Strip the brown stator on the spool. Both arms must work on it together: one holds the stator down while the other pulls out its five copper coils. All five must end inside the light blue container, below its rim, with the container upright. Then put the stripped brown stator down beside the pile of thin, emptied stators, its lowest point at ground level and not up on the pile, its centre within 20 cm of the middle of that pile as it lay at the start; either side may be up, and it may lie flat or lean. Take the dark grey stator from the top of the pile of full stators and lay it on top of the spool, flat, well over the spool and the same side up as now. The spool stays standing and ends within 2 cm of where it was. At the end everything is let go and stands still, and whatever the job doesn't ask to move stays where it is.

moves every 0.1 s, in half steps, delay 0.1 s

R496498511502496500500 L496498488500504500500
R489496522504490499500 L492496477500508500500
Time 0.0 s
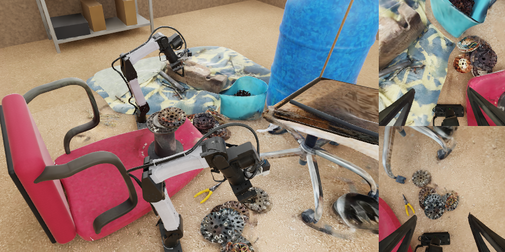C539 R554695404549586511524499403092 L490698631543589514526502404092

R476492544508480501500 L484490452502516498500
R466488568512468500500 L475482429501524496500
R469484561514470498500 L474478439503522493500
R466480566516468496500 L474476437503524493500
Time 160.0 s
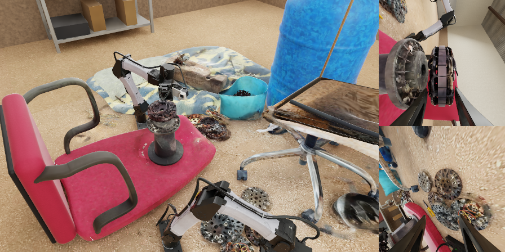C539 R576740389513576564485565425058 L470684525492507401494400493046

L468468515490508485490
L468468515490508485490
L468466515490508485490
L468466515490508485490
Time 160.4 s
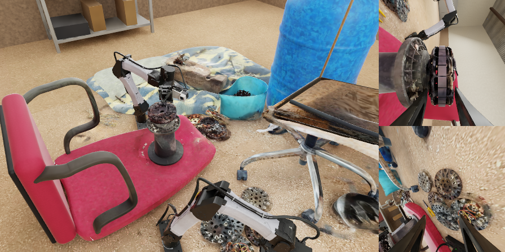C539 R576740389513576564485565425058 L470687525492508401496400492046

L468468515490508485490
L470468515490508485490
L470468513490508485490
L470468513490508485490
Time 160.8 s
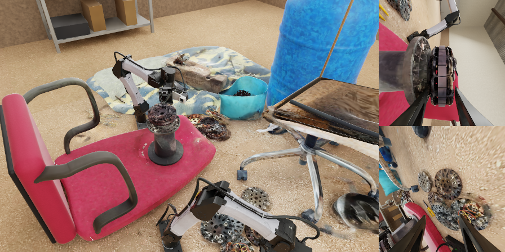C539 R576740389513576564485565425058 L470689525492509401498400491046

L470472513490508485490
L472476514490508487490
L474480512492508489490
L474486512493508491490
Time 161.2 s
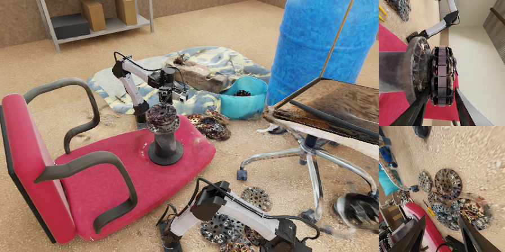C539 R576740389513576564485565425058 L469689525492508401497400492046

L474490512495508491490
L474496512495508493490
L475500510497508494490
L500500500500500500490
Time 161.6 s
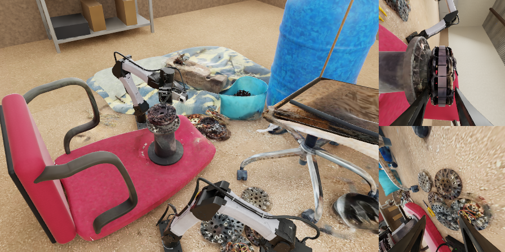C539 R576740389513576564485565425058 L469689526492507401497400493046

hold
hold
hold
hold
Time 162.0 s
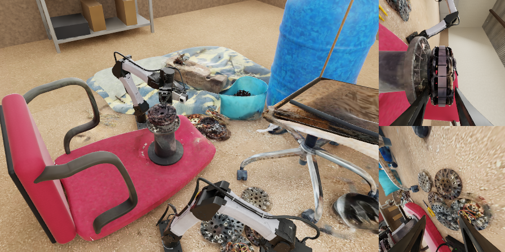C539 R576740389513576564485565425058 L469689526492507401498400493046

L498498502499500496514
L498498500499502496512
L498498500499502496510
L498508500
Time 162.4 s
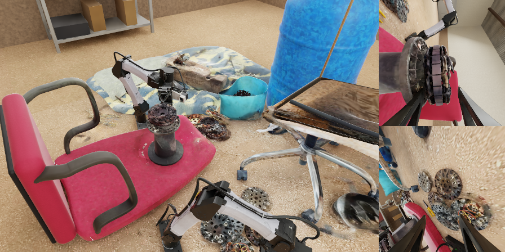C539 R576740389513576564485565425058 L469688526492507401495400494058

L498508500
L498508500
L507508507501498504500
L514506512501494504500
L532504521501488506500
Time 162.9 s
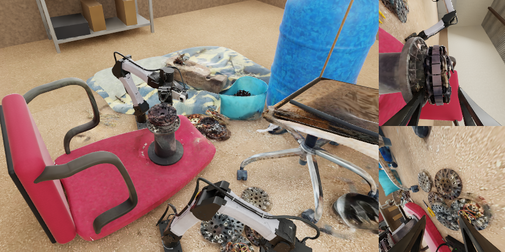C539 R576740389513576564485565425058 L469688526492507401494400494058

L547502531501480504500
L557494540501476504500
L555488540503476506500
L546492535503478508500
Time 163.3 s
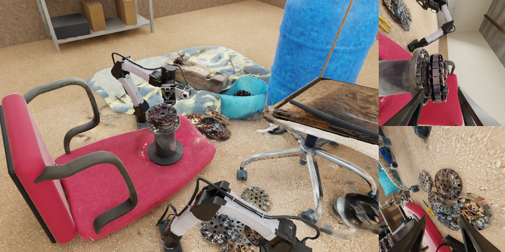C539 R576740389513576564485565425058 L476686530501506400493400494058

L537504527504482510500
L527516518504488510500
L527516516504488512500
L525516514504488512500
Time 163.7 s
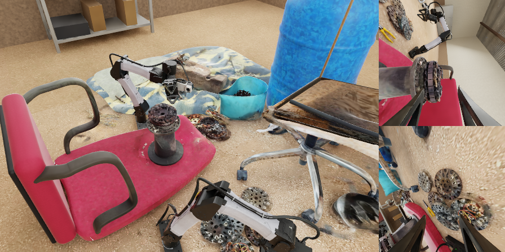C539 R576740389513576564485565425058 L481682534508505400492400495058

L525516514504490512500
L525518514504490514500
L525518514504490514500
L524520512504490514500
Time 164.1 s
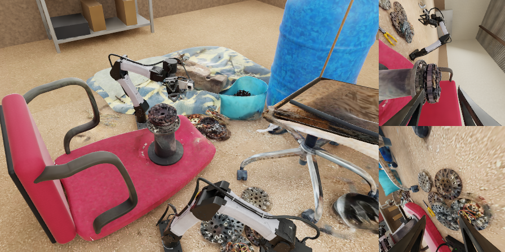C539 R576740389513576564485565425058 L483680537512505401492400494058

L522522511504490512500
L519524507504492514500
L517526505504494514500
L515526504504494514500
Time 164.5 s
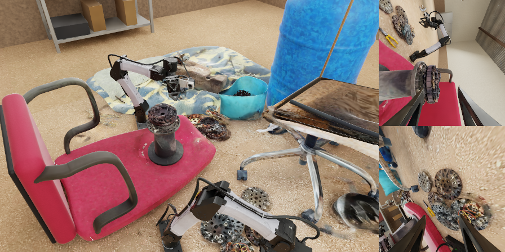C539 R576740389513576564485565425058 L484679538514505401492400494058

L515528504504494514500
L514530502502494514500
L514528502502494512500
L514530502504494514500
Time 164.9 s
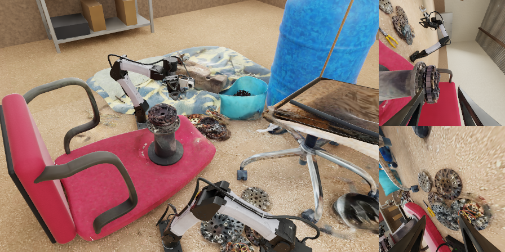C539 R576740389513576564485565425058 L484679538514505401491401494058

L514534502504494516500
L514532502504494516500
L514532502504496514500
L514532502504496514500
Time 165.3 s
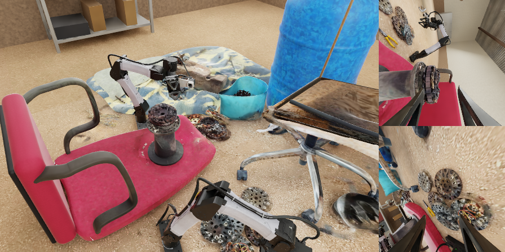C539 R576740389513576564485565425058 L484679538514505401491401494058

L514532502504494514500
L514532502504494516500
L514532502504494516500
L514530502502494516500
L514530502502494514500
L514530502502494514500
L514532502504494516500
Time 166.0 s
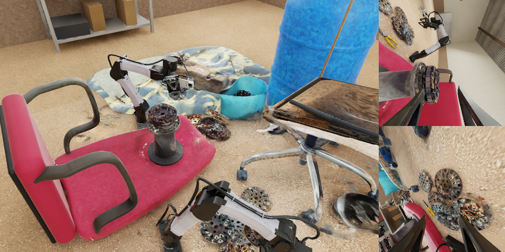C539 R576740389513576564485565425058 L484679538514504401491401494058

L514534502504496516500
L514534502504496516500
L514532502504494516500
L514532502504494516500
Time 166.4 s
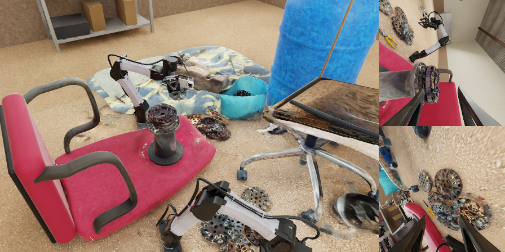C539 R576740389513576564485565425058 L484679538514504401491401494058

L514532502504494516500
L514530502502494514500
L514530502502494514500
L514532502504496516500
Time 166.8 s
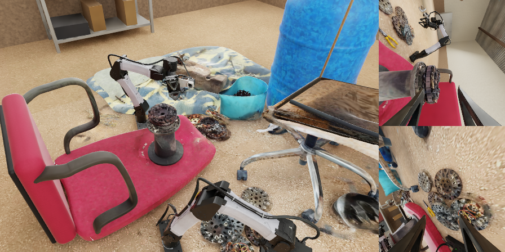C539 R576740389513576564485565425058 L484679538514504401491401494058

L514534502504496516500
L514532502504494516500
L514532502504494516500
L514532502504494516500
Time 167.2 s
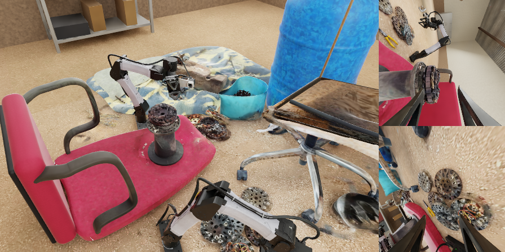C539 R576740389513576564485565425058 L484679538514505401491401494058

L514530502504494514500
L514530502502494514500
L514530502502496514500
L514532502504496514500
L514534502504494516500
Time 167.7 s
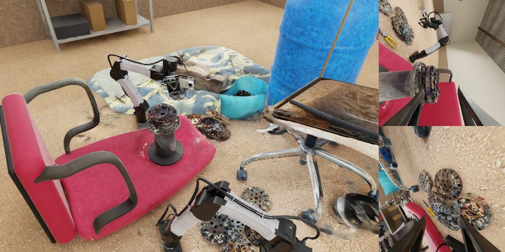C539 R576740389513576564485565425058 L484679538514504401491401494058

done
